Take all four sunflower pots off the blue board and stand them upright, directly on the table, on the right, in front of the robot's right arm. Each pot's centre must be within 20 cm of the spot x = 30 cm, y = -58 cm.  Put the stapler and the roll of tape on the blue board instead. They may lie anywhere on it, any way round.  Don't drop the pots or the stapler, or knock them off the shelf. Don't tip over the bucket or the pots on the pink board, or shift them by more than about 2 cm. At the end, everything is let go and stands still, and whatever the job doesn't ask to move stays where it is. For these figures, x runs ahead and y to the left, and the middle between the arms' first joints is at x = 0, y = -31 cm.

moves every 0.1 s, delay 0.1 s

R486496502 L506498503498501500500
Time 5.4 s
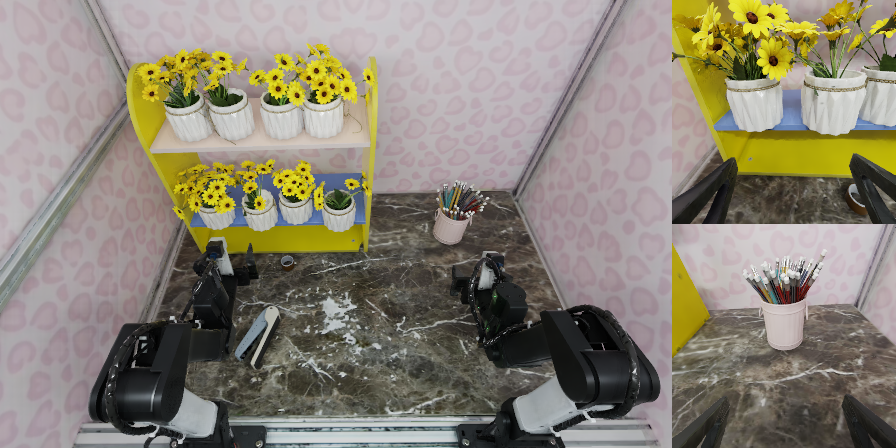C550 R589694375503526596600504496094 L432674380493505600600500507095

R471492504 L513496506496501500500
R460488506 L518492509495502499500
R475484507502504500500 L514488508
R480483508502507500500 L512489508497501499500
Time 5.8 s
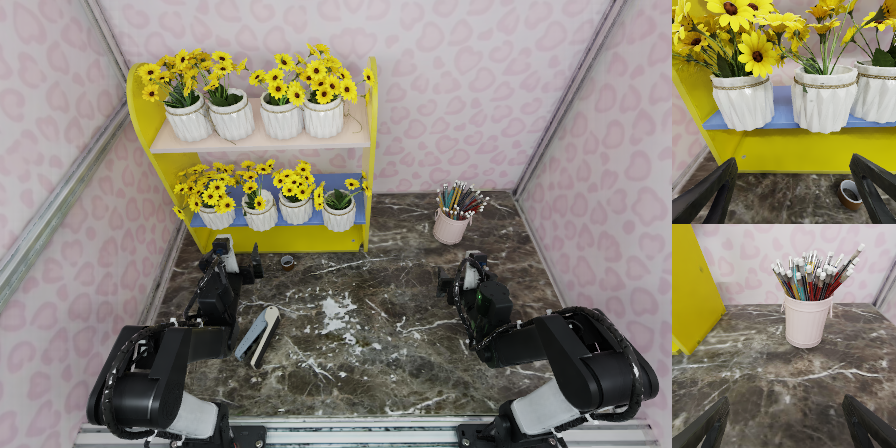C550 R577694375498528596600503501094 L436674382495509599600500505095

R477484508501507500500 L513493508495500499500
R468482509501506500500 L518491510495501499500
R478484507502506501500 L513489507497501499500
R481486507501507501500 L512490507497500499500
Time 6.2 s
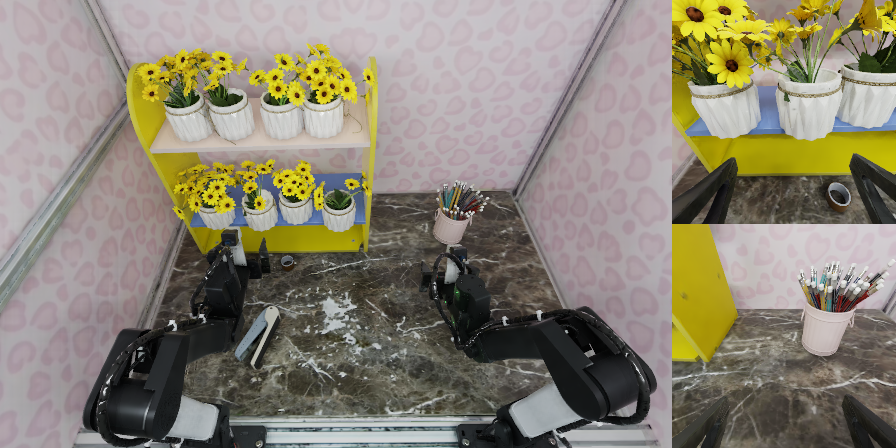C550 R566690377499527596600502501094 L441672384497514599600500503095

R477488506500507501500 L513491507496500499500
R468485508500506500500 L518487509496501498500
R475490506500505500500 L513487507497501498500
R479494506499506500500 L506491503
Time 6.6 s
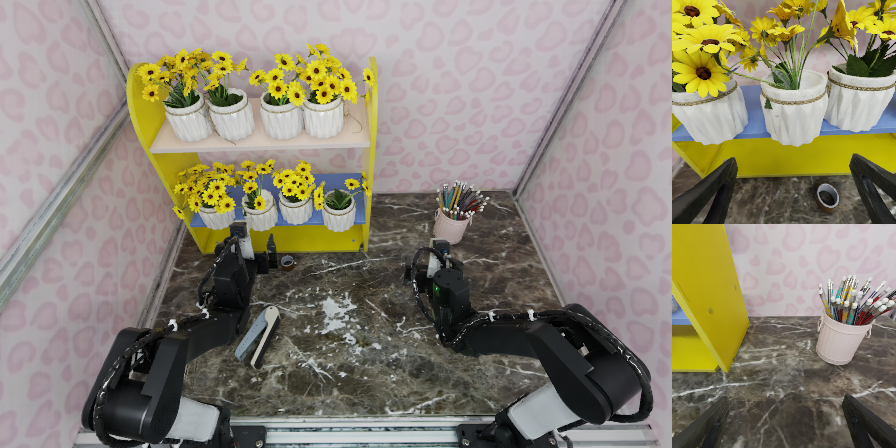C550 R555685379500526597600502500094 L446671387499518598600500501095

R476495506498507499500 L501493501
R467491508499506500500 L500493500
R474491506500505500500 L501490501
R477493506500506500500 L501488501
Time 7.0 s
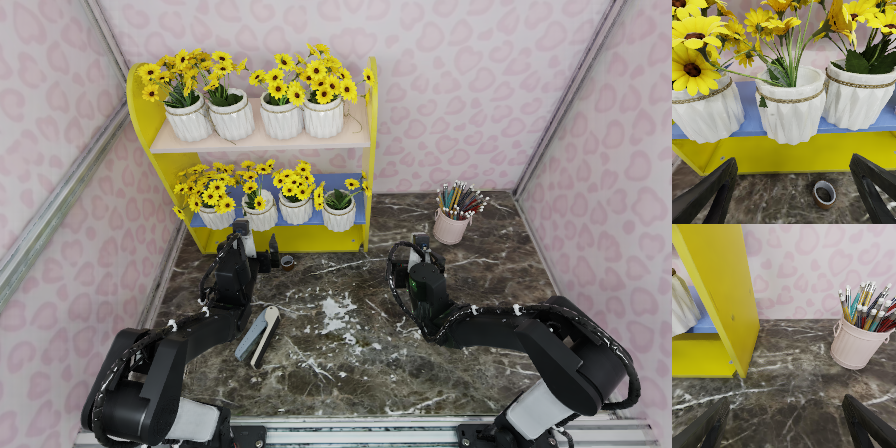C550 R545683381501526596600501498094 L446672387499522598600500501095

R475494506499506499500 L501487501
R466490508499505499500 L501487501503500499500
R473492505499504500500 L501487501503500499500
R475493504499505499500 L501486501503500499500
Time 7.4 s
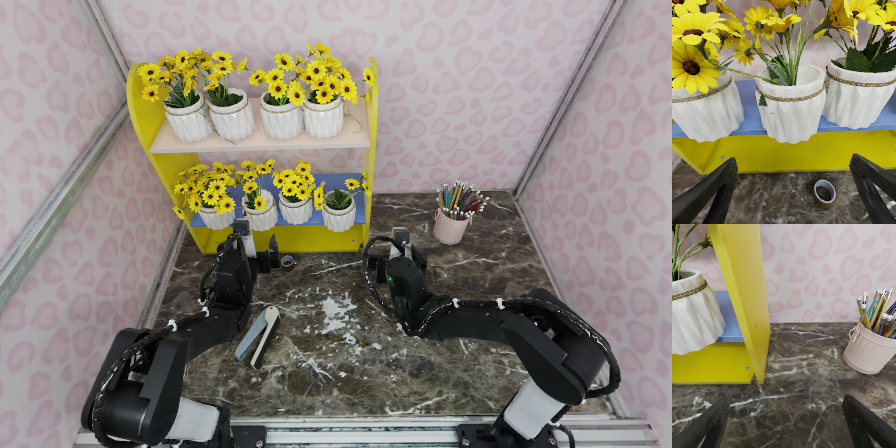C550 R534680383503526596600501497094 L446673387499522597600500501095

R474495505499505499500 L501487501503500499500
R464493506499504499500 L501487501503500499500
R473494504499504499500 L501486502503500499500
R475494504499504499500 L501486502503500499500
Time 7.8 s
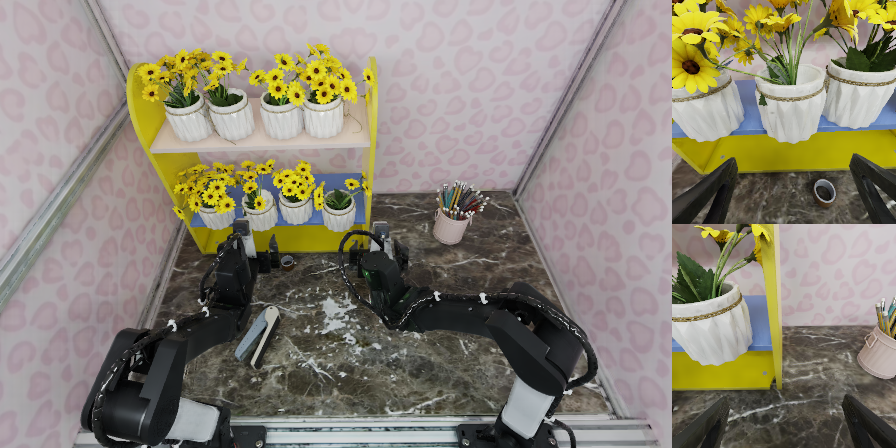C550 R523677384503527596600501496094 L446673387499523597600500501095

R474494505499505499500 L501486502503500499500
R466492506499504499500 L501485502504500499500
R473495504499504499500 L501485502504500499500
R479497502499504498500 L501487501503500499500
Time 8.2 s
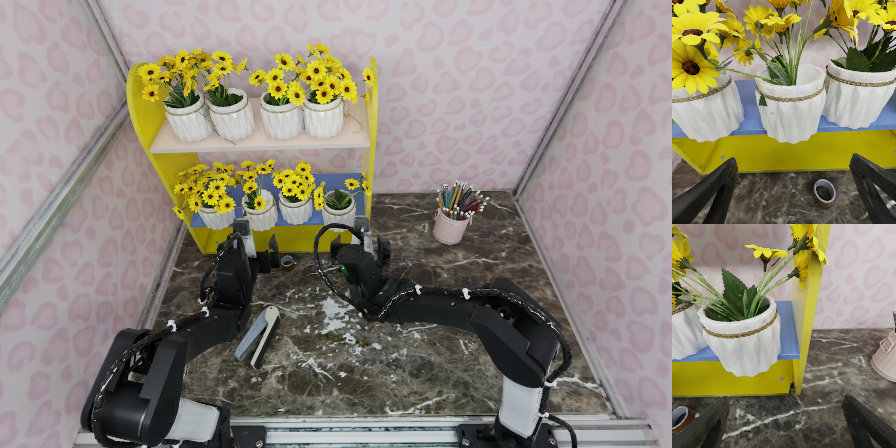C550 R512674386504527596600501496094 L446672387499522597600500501095

R484499502499504498500 L501489501503500499500
R483498503499504498500 L501489501503500499500
R484498502500503499500 L501490501
R488498502500503499500 L501490501
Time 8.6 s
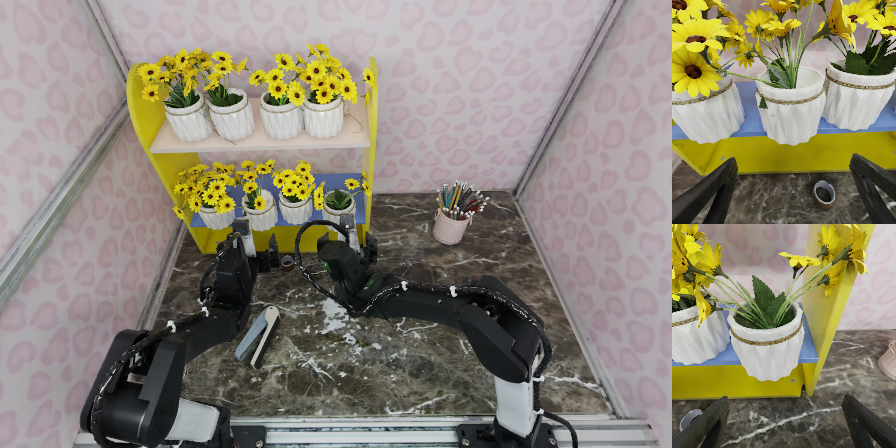C550 R506673387505527596600500495094 L446672387499522598600500501095

R491499501500503499500 L501490501
R492499502500503499500 L501490501
R491498501500503499500 L501490501
R491498501500503499500 L501490501
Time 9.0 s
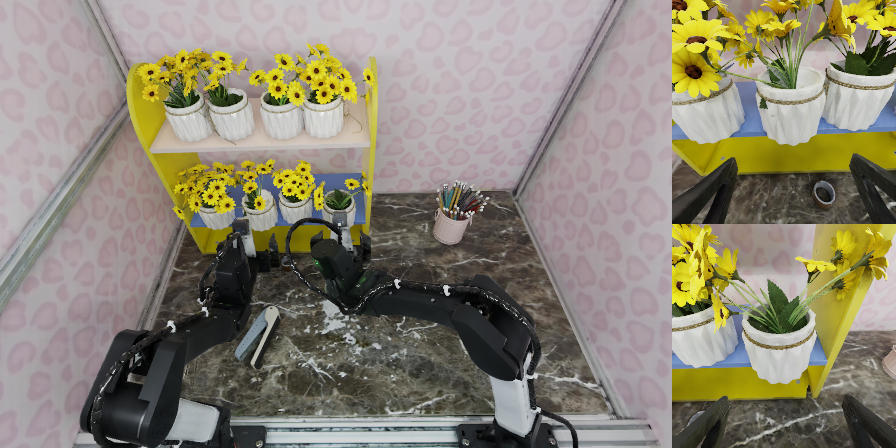C550 R502672388506527596600499494094 L446672387499522598600500501095

R491499501 L501492501
R494500501 L501495501
R497501501 L501498501
L501498501
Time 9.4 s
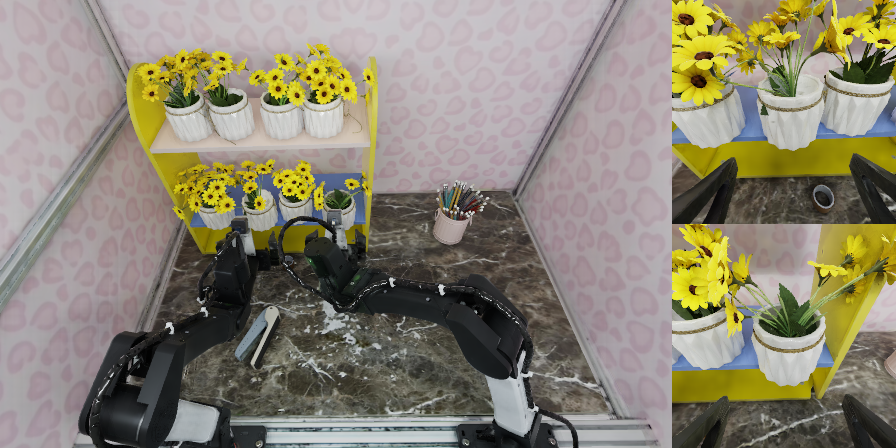C550 R500671388506528596600499494094 L446670387499520598600499501095

hold
hold
hold
hold
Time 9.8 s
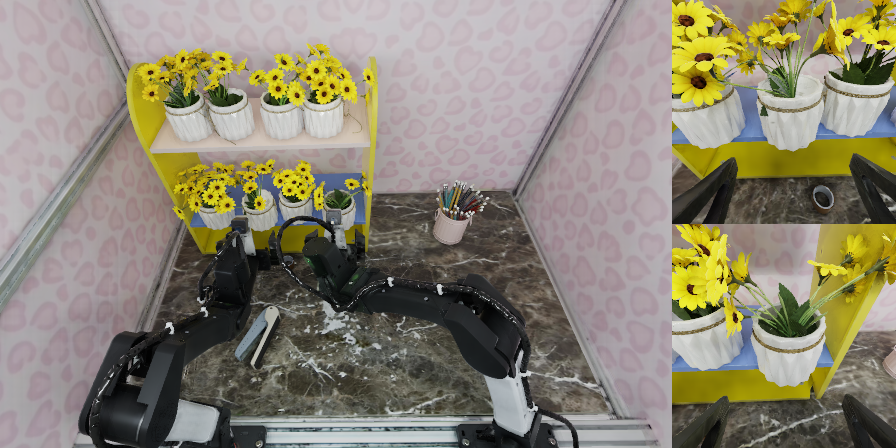C550 R500671388508527596600498492094 L447670387499520598600499501095

hold
hold
hold
hold
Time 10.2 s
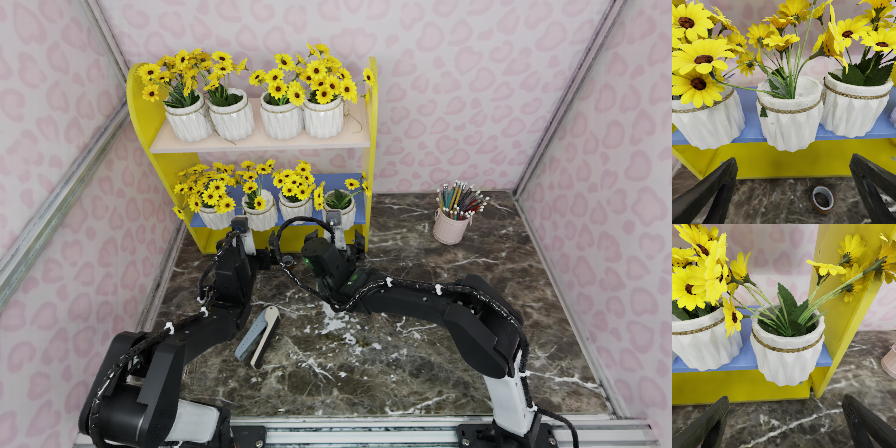C550 R500671388509527596600498491094 L447669387499520598600499501095

hold
R501501514499500500500 L500501515498500500500
R503501528497500501500 L500502530497500500500
R503502528497499500500 L499506530496500500500
R507504531497499500500 L499516530493500500500
R506506531497498499500 L497521530492500501500
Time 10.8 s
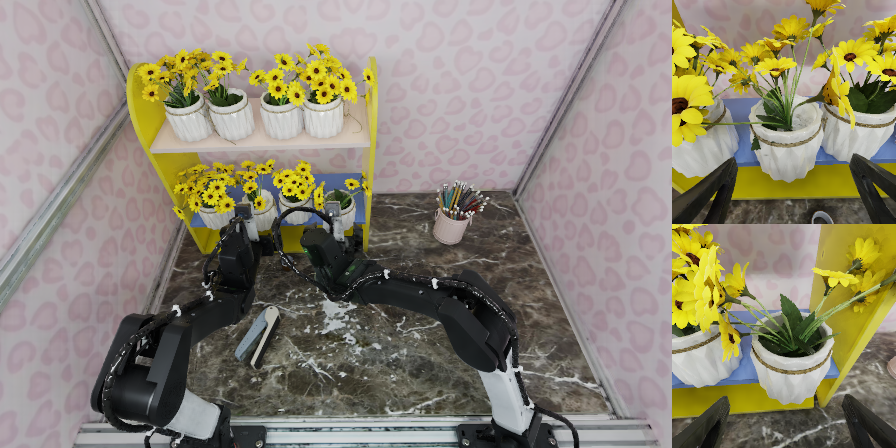C550 R500671394510528596600500490094 L448666396499518598600498501095

R502506531498497499500 L496520532493501501500
R501506530499497499500 L496520529495501501500
R502506527500497498500 L496520524496501501500
R500504524501497499500 L498519521497501501500
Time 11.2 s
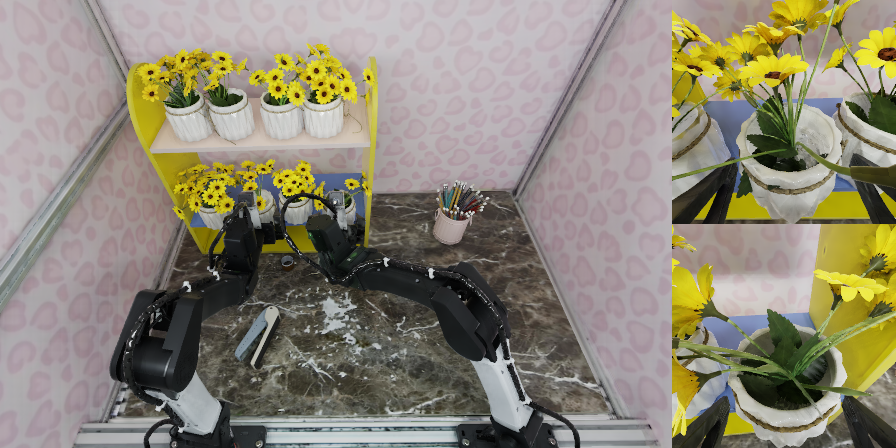C550 R501672404510529595599501489094 L447668406498520598600498502095

R500502519501497499500 L498515517
R500499518502497500500 L498512515
R500496516502497500500 L497510513
R500496515502497501500 L497509512499502500500
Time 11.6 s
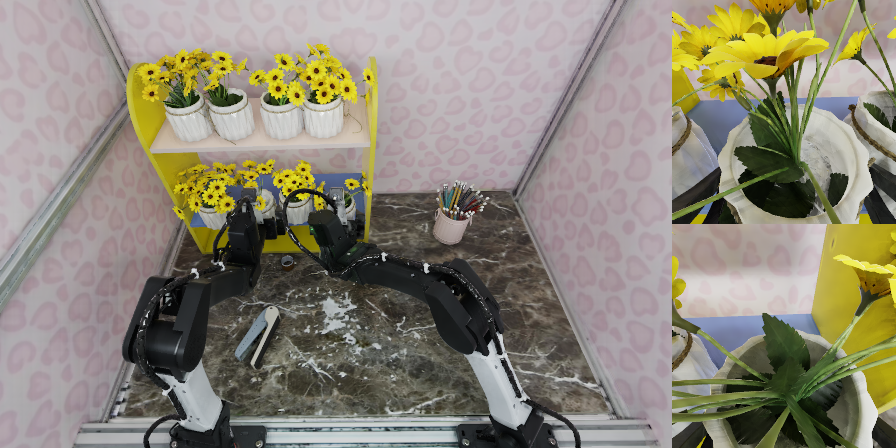C550 R501674409510529595599499490094 L447671411498521598600499503095

R500497514502497501500 L498510511
R501498514502498500500 L499511510
R501498512 L499511508
R501497509 L500510505
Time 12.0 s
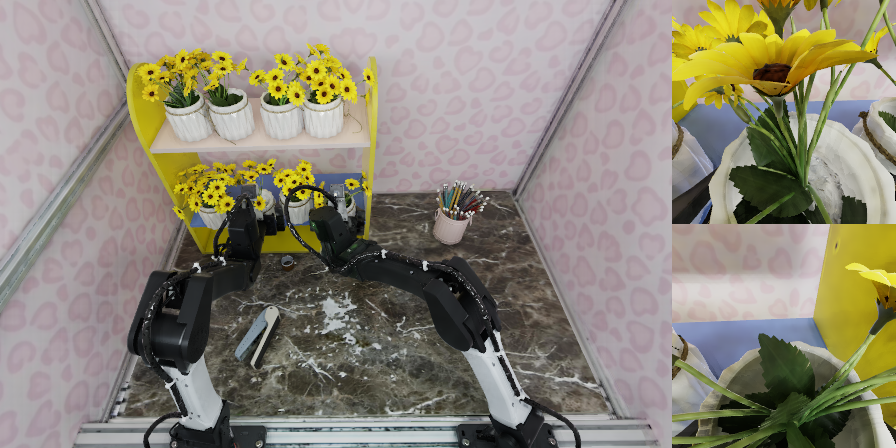C550 R501674412509528595600500490094 L447671414498521598600498503095

R501497507 L500510503
R499497504 L501508501
R499498503501498500500 L502506500499501501500
R499499502 L502506500
R499498503 L500506501
R499498503 L498506501
R500499503 L498507501
R500498503 L499506501
R500499503 L498506501
R499499503 L498506501
R499498503 L498506501
R500499503 L499507501
R500498503 L499506501
R500499503 L499506501
R499499503 L499506501
R500499503 L499506501
R500498503 L499506501
R500498503 L500506500
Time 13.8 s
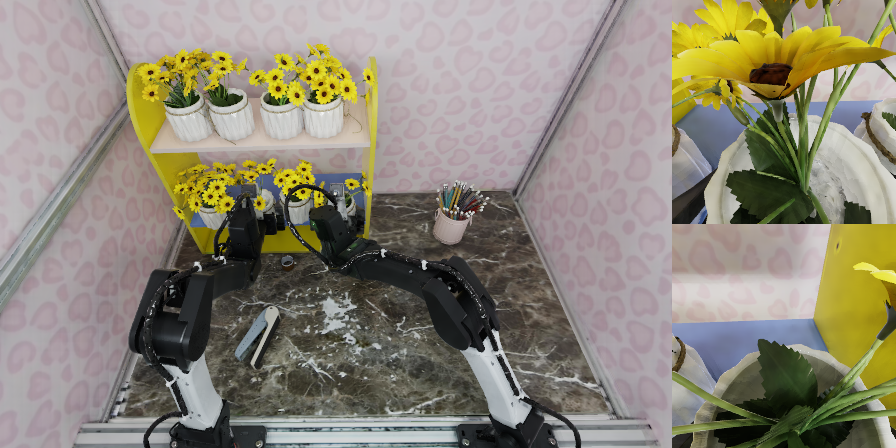C550 R501675412509528596600500490094 L447671415498520598600498502095

R499499503 L500506500
R499499503 L501505500
R499499503 L501504500
R499498503 L501503499
R499498503 L500503499
R500499503 L501503499
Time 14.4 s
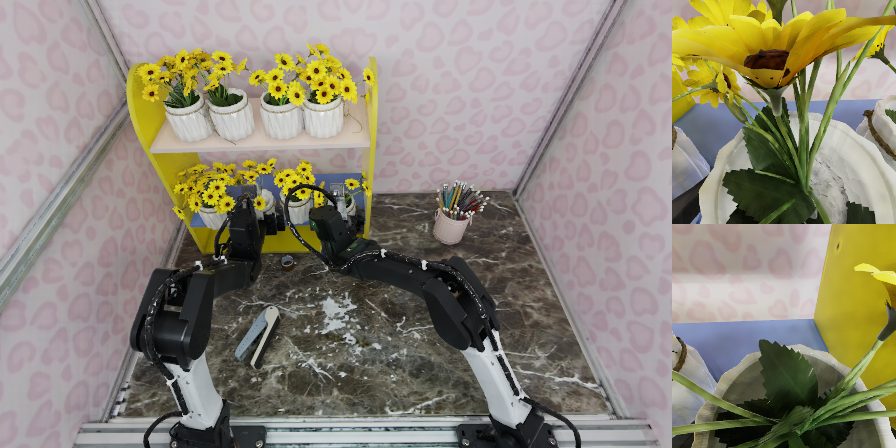C550 R501674412509528596600499490094 L447672415498521598600498502095

R500499502 L501503499
R500499502 L501503499
R500499502 L501503499
R500500502 L501503499
R500499502500499499461 L501503499499501501461
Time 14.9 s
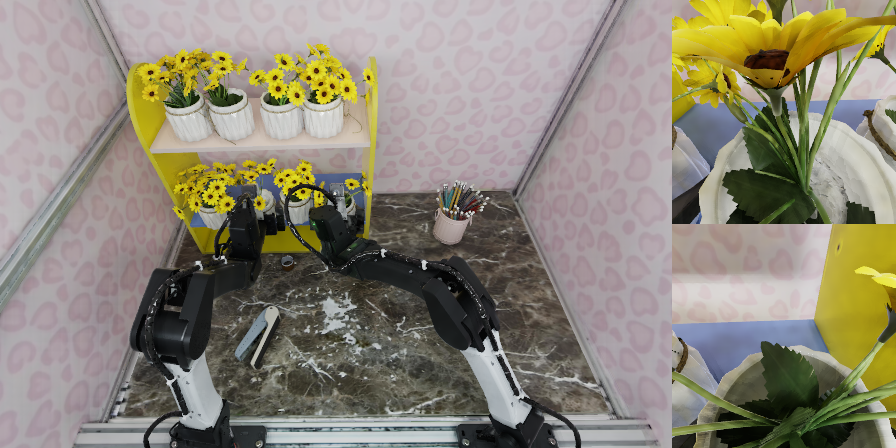C550 R501674412509528596600500491094 L447672415498521598600498502095

R500499502500499499461 L501503499499501501461
R500500502500499499468 L501503499499501501468
R500500502500499499468 L501503499499501501468
R500500502500499499468 L501503499499501501468
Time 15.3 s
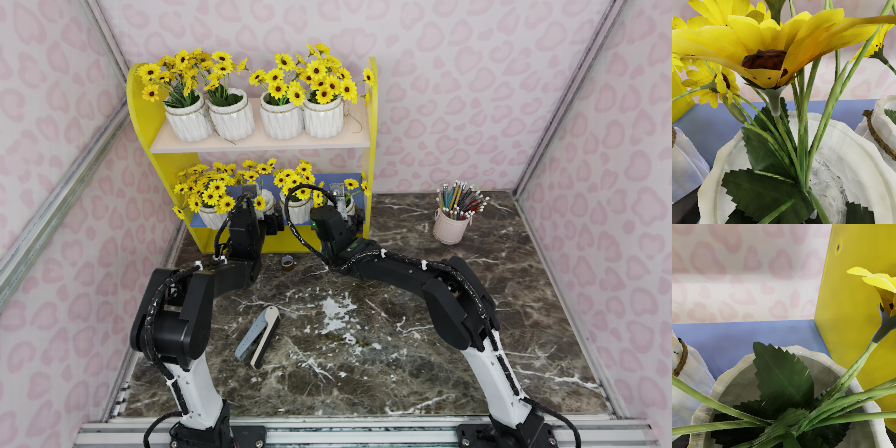C550 R501674412509528596600500491089 L447672415498521598600498502089

R500500502 L501503499
R500500502 L501503499
R500499502 L501503499
R500500502 L501503499
L501503499
L500503499
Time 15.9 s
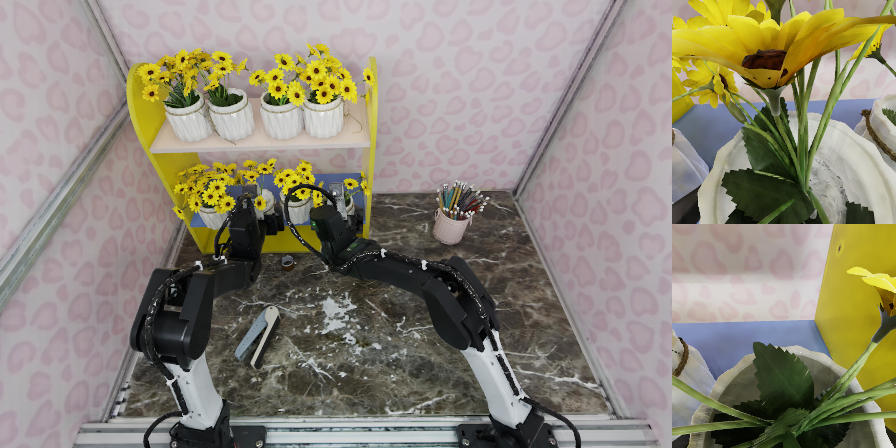C550 R501674412509528596600499491089 L447672415499520598600499502089

L500503499
L500503499
L500503499
L500503499
L500503499
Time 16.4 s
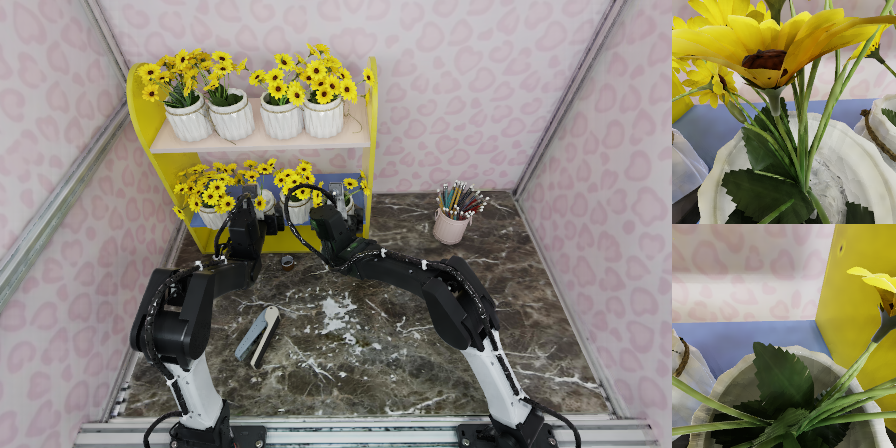C550 R501674413508528596600499492089 L447672415499520598600499501089

L500503499
L500503499
L500503499
L500503499
L499503499
L499503499
L500503499
L500503499
L500503499
L500503499
L499503499
L499503499
L500503500
L500503500
R500489497 L500488495
R500478494 L500474491
R500471488 L499469477
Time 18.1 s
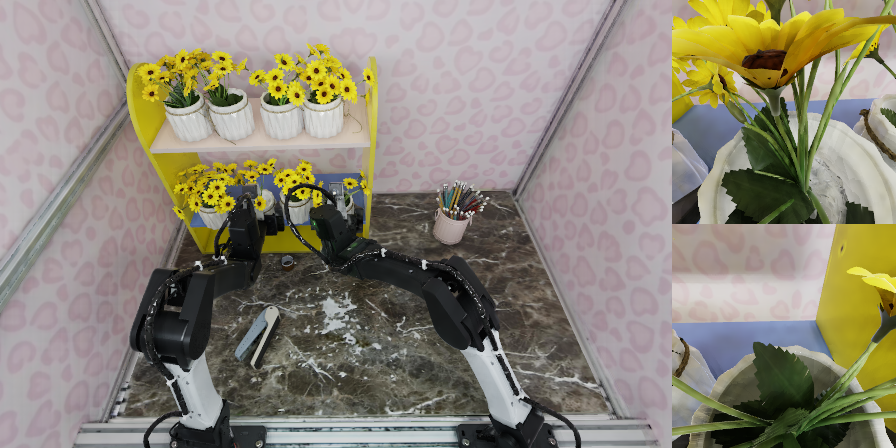C550 R501674413508528596600498492089 L447672415499521598600499501089

R500466481 L498463467
R500460477 L498458463504499499490
R501458468502501502490 L502457462507498498490
R500456460503500504490 L507456462509498498490
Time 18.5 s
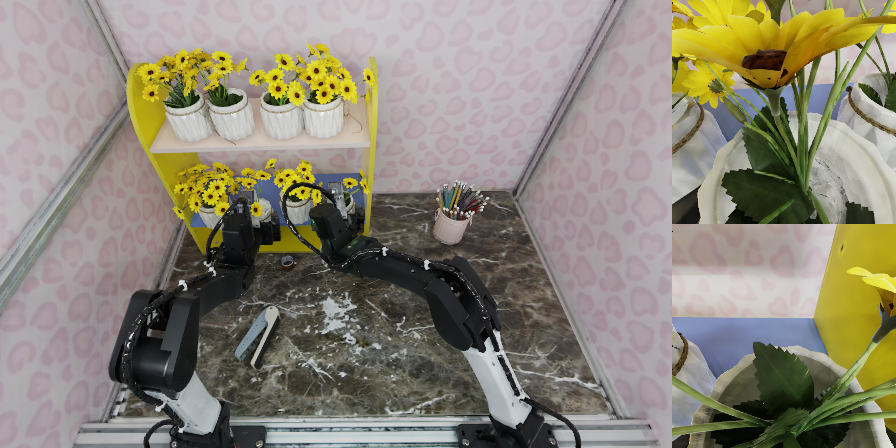C550 R501674411509531595600494492089 L447671404500530595600501500089

R499454454505501506490 L509456460511498497490
R500455463506501508490 L504458472511497497490
R507455467507502509490 L511463481512500496490
R514459468507502509490 L521470487511503496490
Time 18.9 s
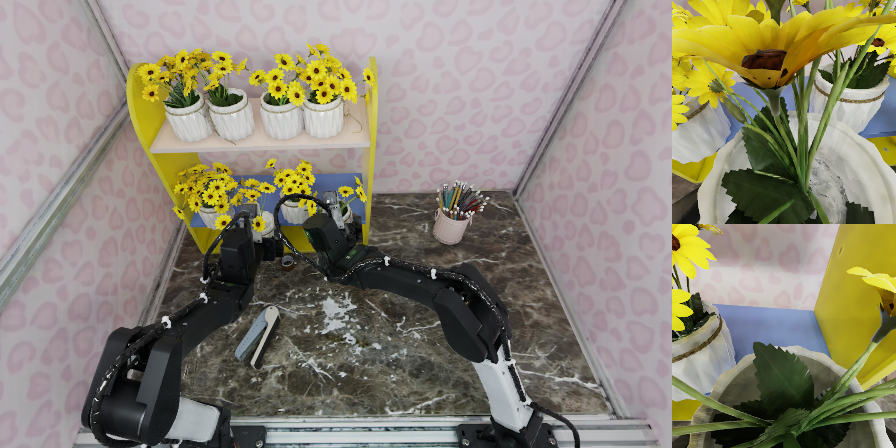C550 R499672400507533594599491495089 L451668391503531595600502496089

R518460465507502509490 L532476485511507496490
R514457473508502510490 L526470489512506495490
R516458481509499512490 L526465493514506494490
R522464490509497512490 L530462496516506493490
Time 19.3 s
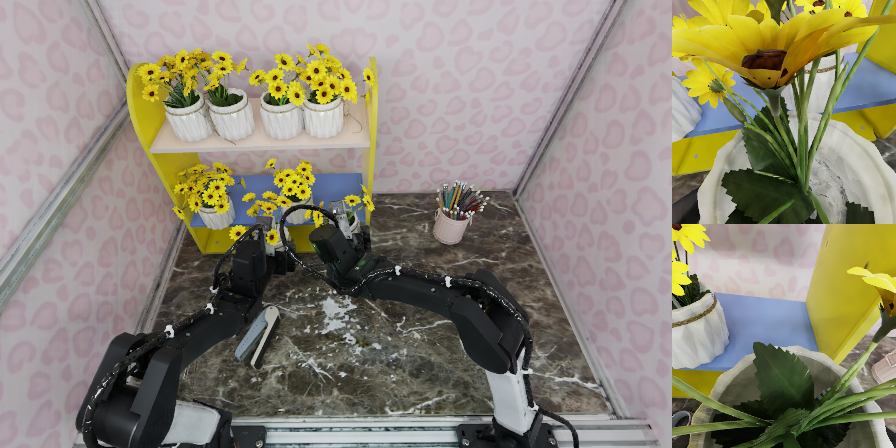C550 R504671392508534594599488496089 L460674385511536593599503487089

R529471493507494511490 L537465496516508493490
R523469497508494511490 L532465498515506493490
R522468501508494512490 L530467499515505492490
R519468501509492512490 L532471499514506492490
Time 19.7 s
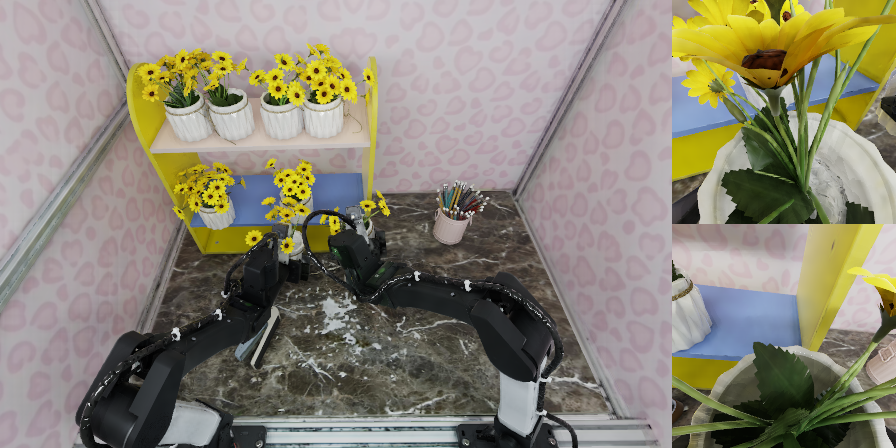C550 R513674391504535593599489499089 L471675381521534592597503477089

R521471500509490511490 L539475497513508492490
R517469500509492510490 L532473499512506492490
R516468500509491510490 L532471500513506491490
R515468500510490511490 L534471499513506491490
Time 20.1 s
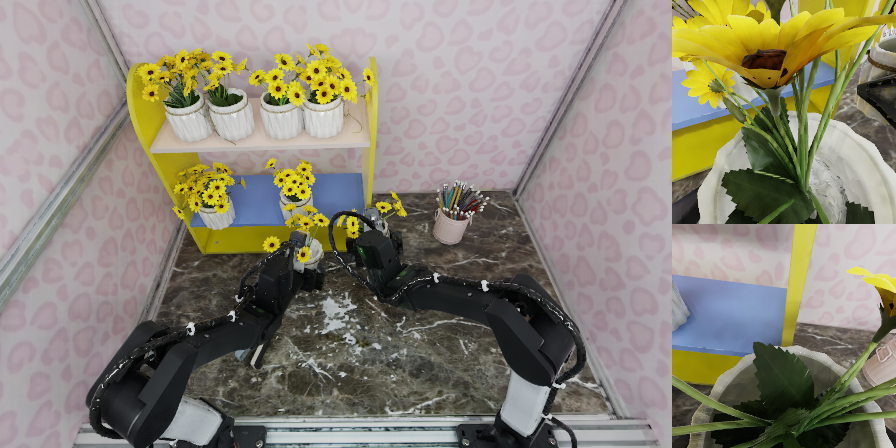C550 R523678392499537593599491505089 L482679377531534589594502467089

R519472499509489511490 L541474496513508491490
R515470500510492510490 L533472498512506491490
R513470500510491510490 L532471498512506490490
R512470498511489510490 L535470498512506490490
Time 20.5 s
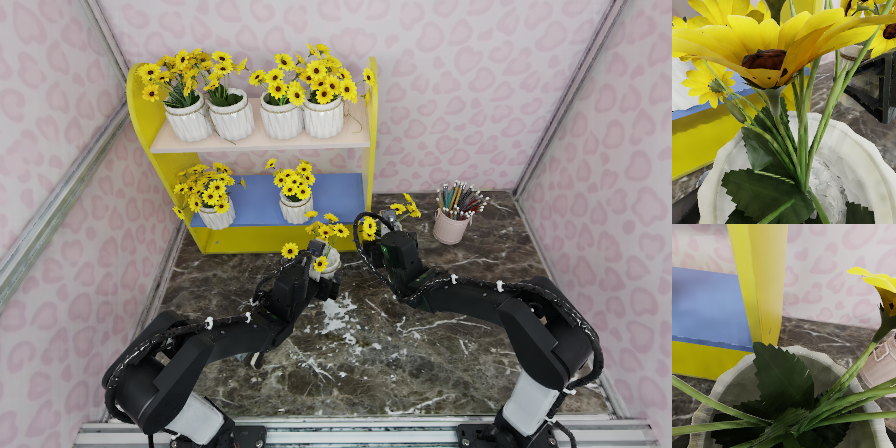C550 R532681393493538592599493510089 L493683374540534585590502457089

R516472497511488510490 L541473496512508490490
R514469499511490509490 L536471498511506490490
R512468500512490509490 L536468499512506489490
R510469498512489509490 L538465500512506488490
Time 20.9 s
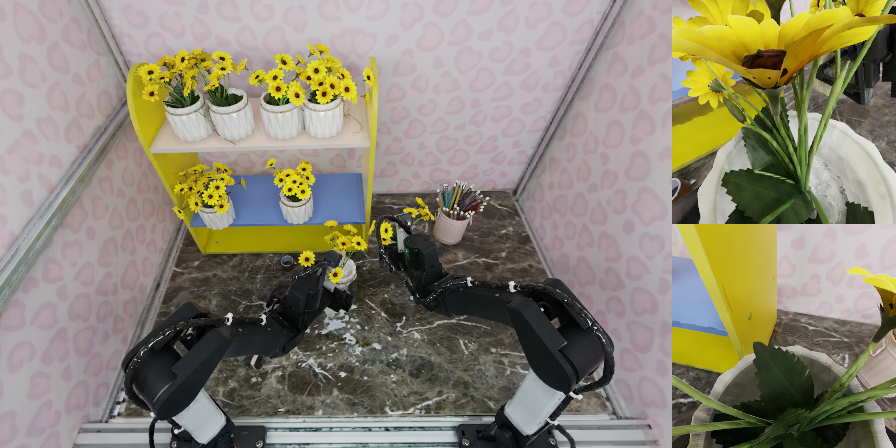C550 R540686393487540591598495517089 L503688369548536580585502448089

R514472497512488509490 L546465498512508487490
R511470498512490508490 L540462501512506487490
R511469499513489508490 L541460502512507486490
R510468499513488508490 L543460501512507486490
